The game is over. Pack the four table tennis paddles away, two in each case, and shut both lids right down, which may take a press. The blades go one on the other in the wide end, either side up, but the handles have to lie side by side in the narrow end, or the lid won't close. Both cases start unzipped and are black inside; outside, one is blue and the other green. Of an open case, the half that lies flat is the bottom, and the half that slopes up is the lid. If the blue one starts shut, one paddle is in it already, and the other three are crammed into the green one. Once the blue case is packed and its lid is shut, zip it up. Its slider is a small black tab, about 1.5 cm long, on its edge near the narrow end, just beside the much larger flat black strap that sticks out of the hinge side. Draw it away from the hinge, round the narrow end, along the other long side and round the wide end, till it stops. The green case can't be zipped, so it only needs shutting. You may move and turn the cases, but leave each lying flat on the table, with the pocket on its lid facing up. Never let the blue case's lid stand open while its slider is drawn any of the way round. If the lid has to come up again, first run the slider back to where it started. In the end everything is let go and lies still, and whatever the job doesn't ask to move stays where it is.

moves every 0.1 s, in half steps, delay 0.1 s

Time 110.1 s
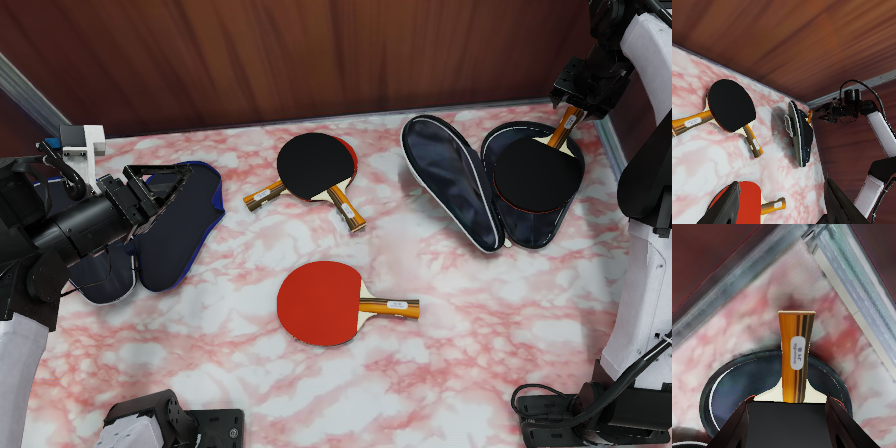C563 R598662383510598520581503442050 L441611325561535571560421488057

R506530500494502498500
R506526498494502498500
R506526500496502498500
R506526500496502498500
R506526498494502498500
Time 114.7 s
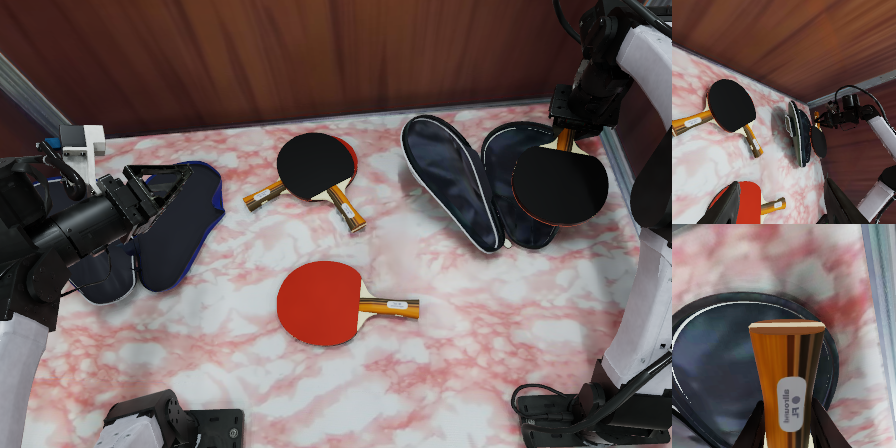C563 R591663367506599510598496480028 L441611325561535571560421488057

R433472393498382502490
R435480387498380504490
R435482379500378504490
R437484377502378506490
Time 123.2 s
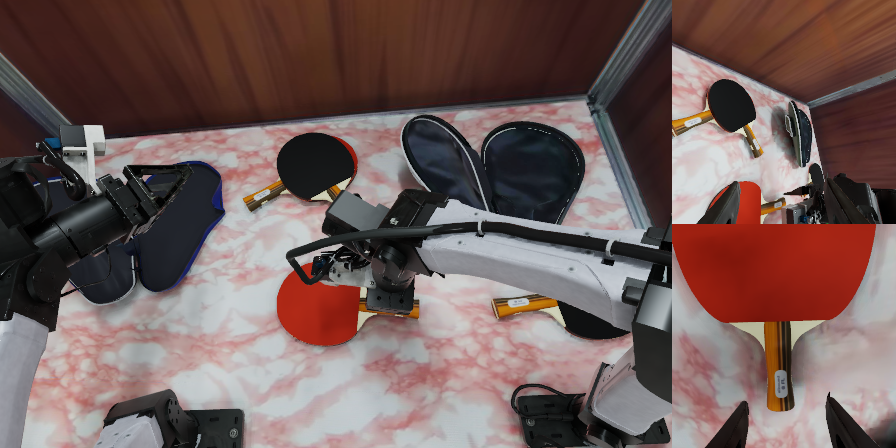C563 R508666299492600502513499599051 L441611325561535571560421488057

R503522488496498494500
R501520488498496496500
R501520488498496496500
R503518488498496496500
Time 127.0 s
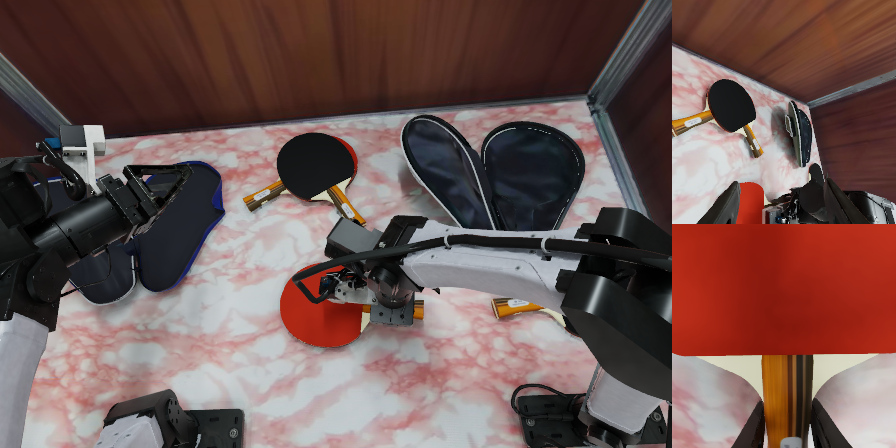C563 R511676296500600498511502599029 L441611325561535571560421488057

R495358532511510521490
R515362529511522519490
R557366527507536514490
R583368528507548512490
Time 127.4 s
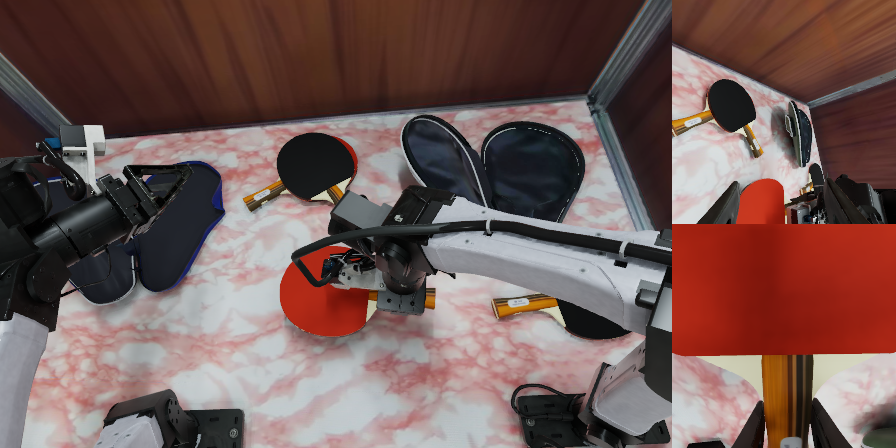C563 R516659297499600499518502598029 L441611325561535571560421488057

R600370536509562512490
R606372543511572513490
R610386555513582513490
R613398563513590513490
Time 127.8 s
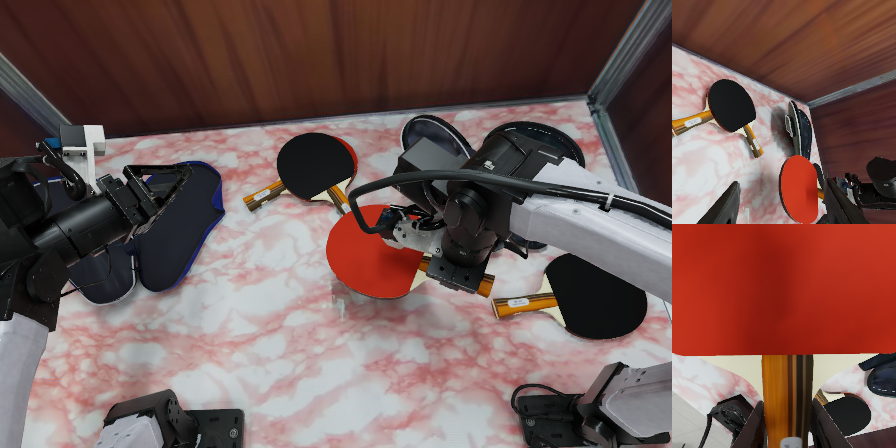C563 R536643301500600498552502586029 L441611325561535571560421488057

R615428575514596511490
R614450583516598509490
R612484593514596507490
R610508601512594505490
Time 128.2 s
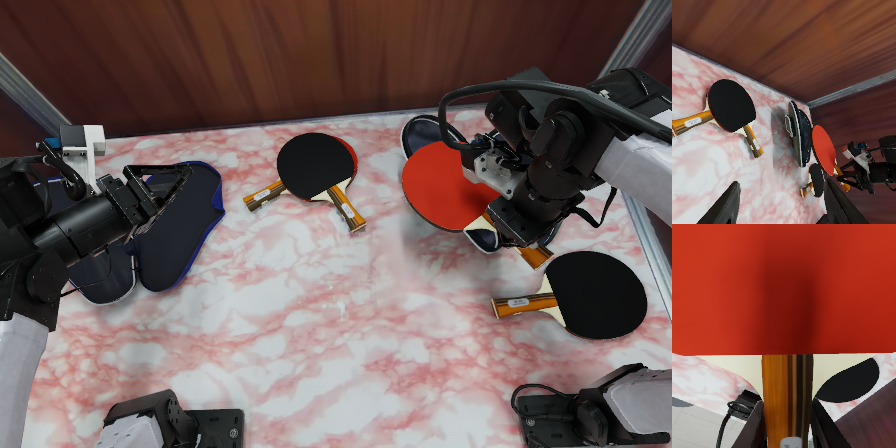C563 R557638313498600501588501548029 L441611325561535571560421488057

R601540613510586502490
R595562612508578500490
R587572604506568500490
R584576596504560500490
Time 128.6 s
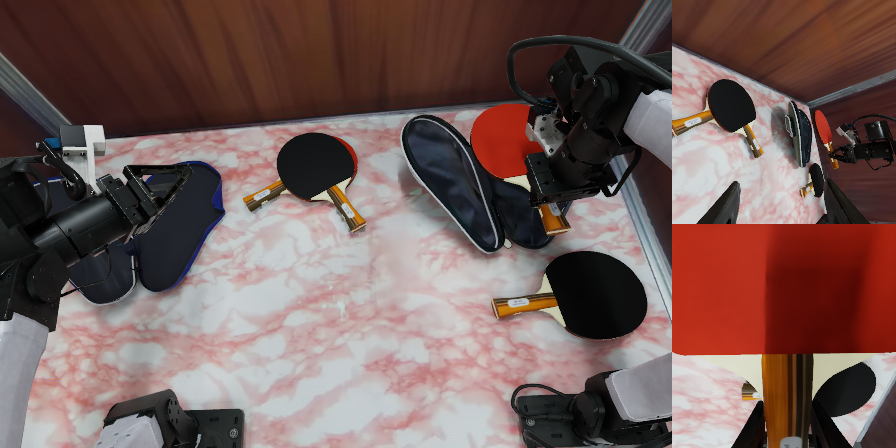C563 R572651332499600505600500506029 L441611325561535571560421488057

R559574567504542500490
R538568546506528500490
R519548521506516500490
R514542505502510500490
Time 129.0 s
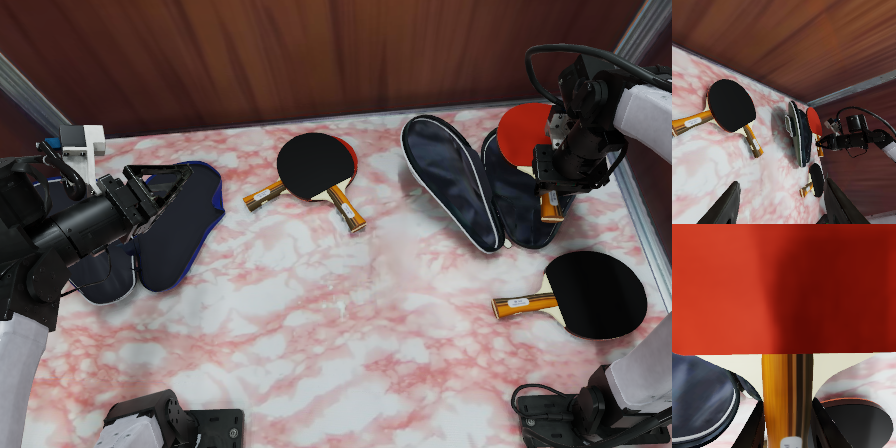C563 R579665341500600506599500489029 L441611325561535571560421488057

R512522501502508500490
R512504505502506500490
R512492507504506500490
R510490510504504500490
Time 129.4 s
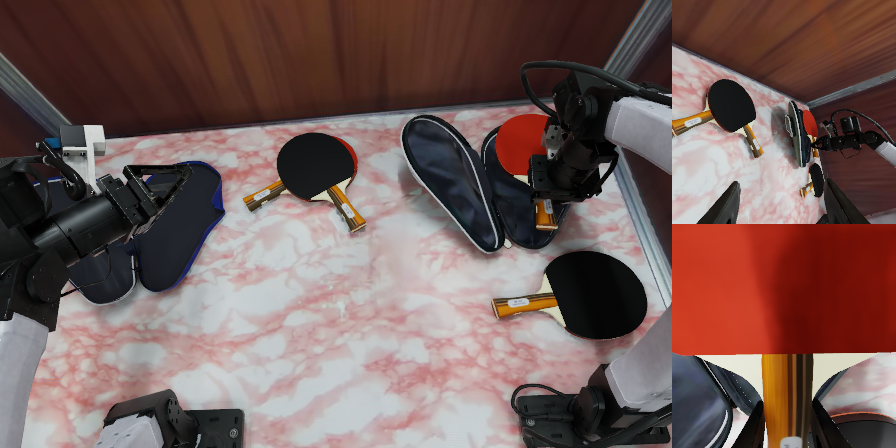C563 R579669340500600505599500488029 L441611325561535571560421488057

R510490508504504500490
R510490508504504500490
R510488510506504500490
R510488510506504500490
R510488508504504500490
R510488508504504500490
R510488508504504500490
R510488508504504500490
R510488508504504500490
R512508511504502500490
R514528511506498498490
R512540507
R508542496
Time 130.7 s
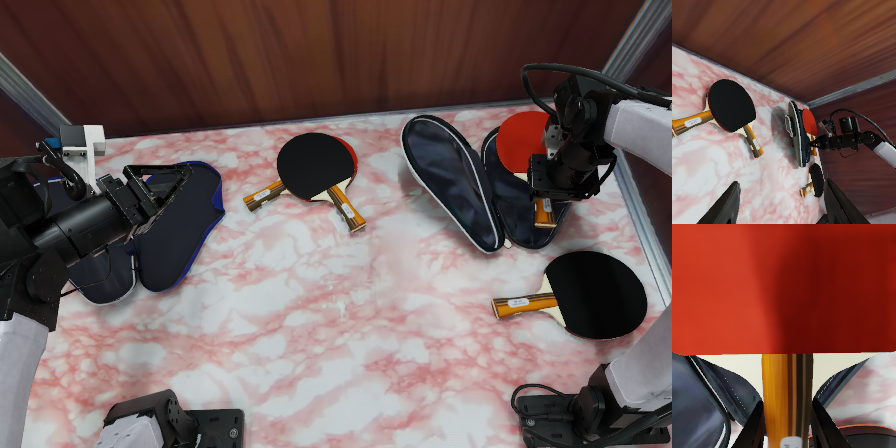C563 R580673342500600508599500488029 L441611325561535571560421488057

R508536498
R508530502
R508516500
R508506502
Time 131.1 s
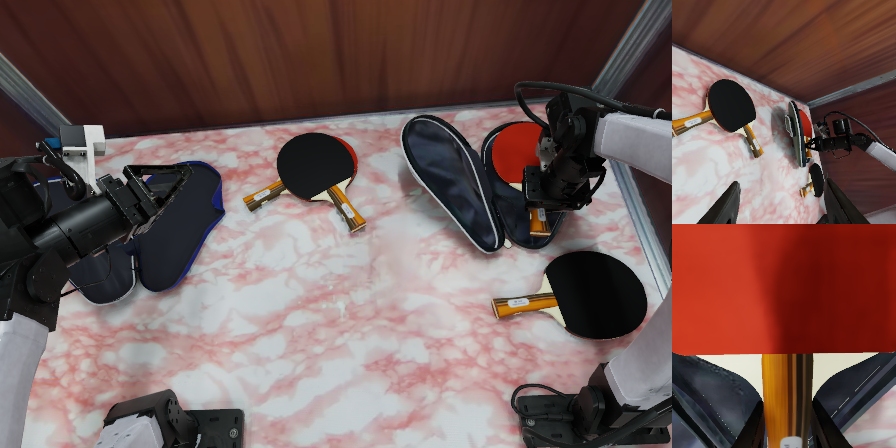C563 R580679341500600506599500488029 L441611325561535571560421488057

R508500502500502500490
R508500502500504500490
R508500502
R508498504
R508498502
R508498502
R508498504
R508498504
R508498504
R508498504
R508498504
R508498504
R506498504
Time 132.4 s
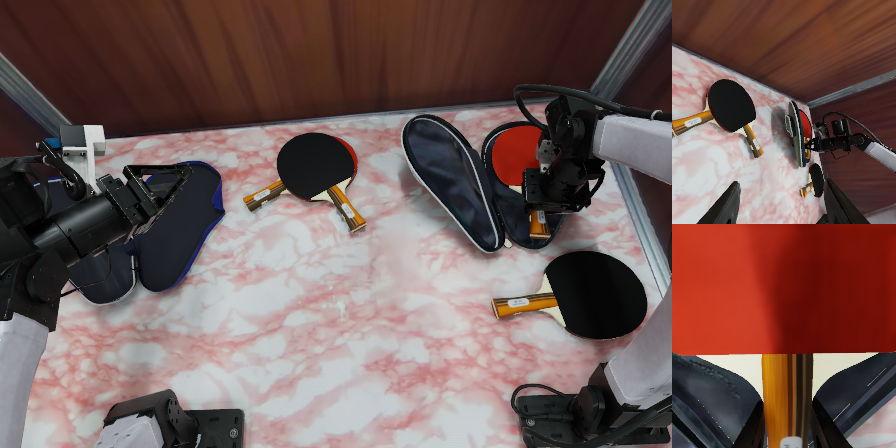C563 R580679341500600506599500488029 L441611325561535571560421488057

R504498504
hold
R502498504
hold
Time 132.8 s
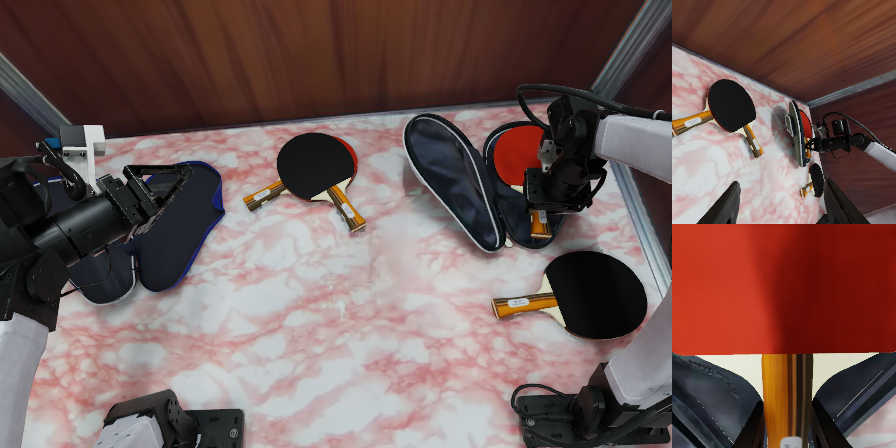C563 R581679341500600506599500487029 L441611325561535571560421488057

hold
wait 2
R498498502500500498514
R498498502500500500509
R498498500500500500507
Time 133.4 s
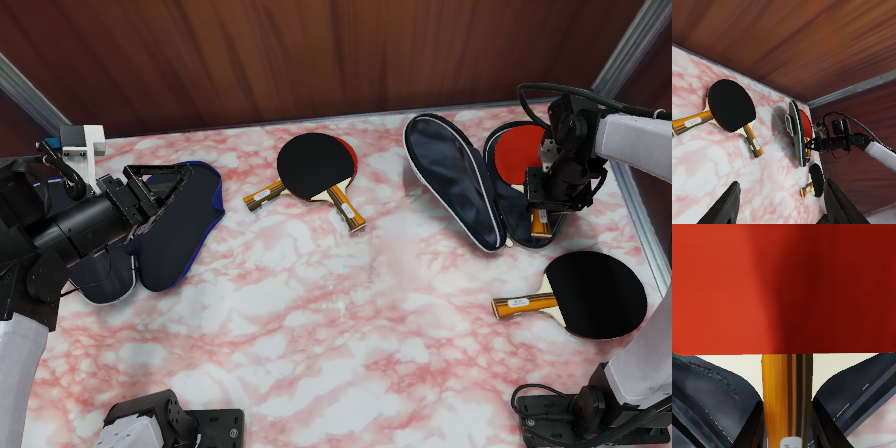C563 R581679342501600506599500486039 L441611325561535571560421488057

hold
R498500496
R498500496
R498448504504498500500
R497396512510498498500
R483388485510518500500
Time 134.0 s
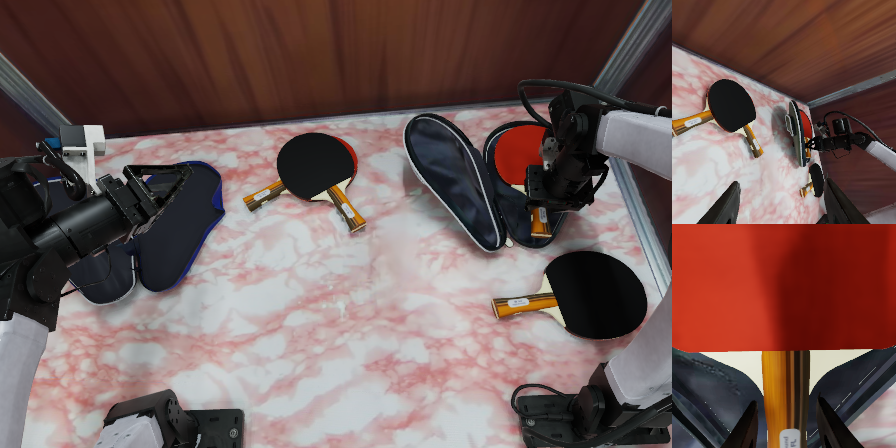C563 R581675341501600503599500486038 L441611325561535571560421488057

R468394457510538500500
R448430408504578502508
R430466373500606504508
R435488345496628504510
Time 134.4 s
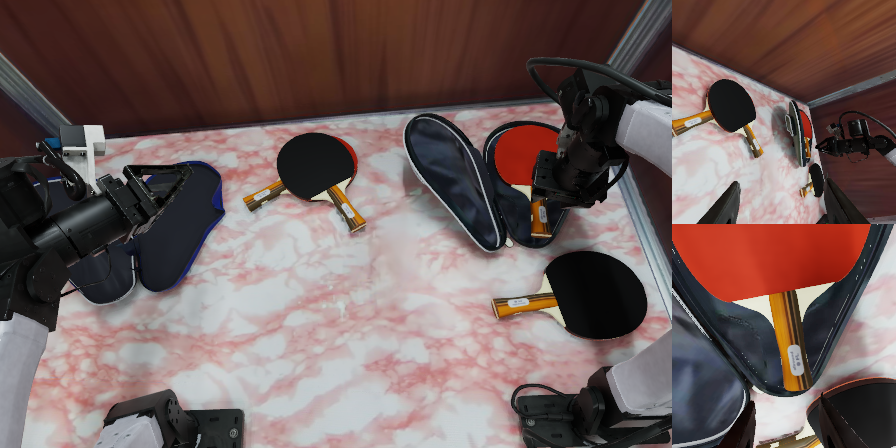C563 R575662331502600506591501459045 L441611325561535571560421488057

R449494342496642502506
R468490352500642498500
R482490361502638496500
R493516398504608496500
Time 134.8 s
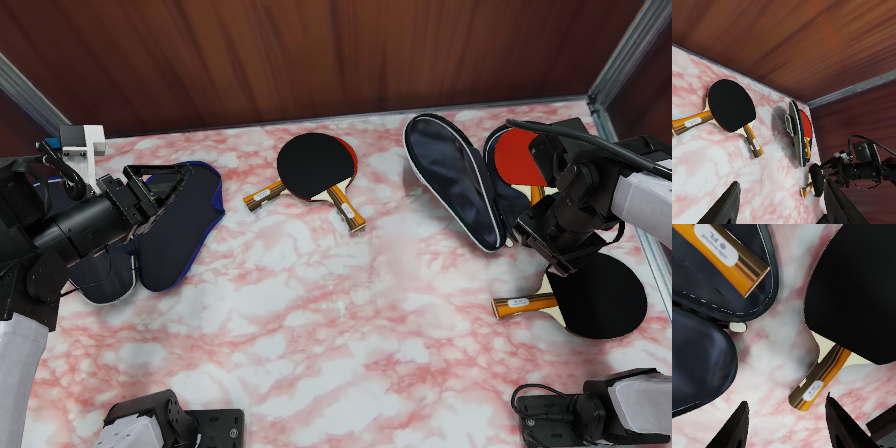C563 R567659306504600502547500412050 L441611325561535571560421488057

R499544430504580496500
R504562456500548496500
R503560472500526496500
R505538480500512496500
